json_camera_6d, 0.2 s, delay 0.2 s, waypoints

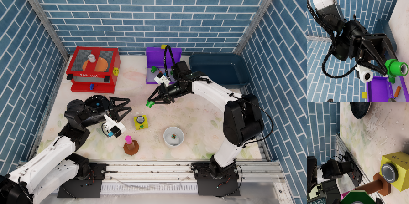R -4 -7 771, -87 40 30, 44 32 84, 33. L -105 14 677, 92 -31 23, 2 62 78, 53. Camera 833, 1 -51 -86
{"right": {"position": [-0.004, -0.007, 0.771], "rotation": [-0.234, -0.860, 0.454, 0.439, 0.324, 0.838], "gripper": 0.033}, "left": {"position": [-0.105, 0.014, 0.677], "rotation": [0.384, 0.720, -0.577, 0.018, 0.619, 0.785], "gripper": 0.053}}

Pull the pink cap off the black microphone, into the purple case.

{"right": {"position": [-0.013, 0.010, 0.772], "rotation": [-0.396, -0.905, 0.155, 0.479, -0.060, 0.876], "gripper": 0.000}, "left": {"position": [-0.130, 0.059, 0.667], "rotation": [0.505, 0.335, -0.795, 0.060, 0.906, 0.420], "gripper": 0.058}}
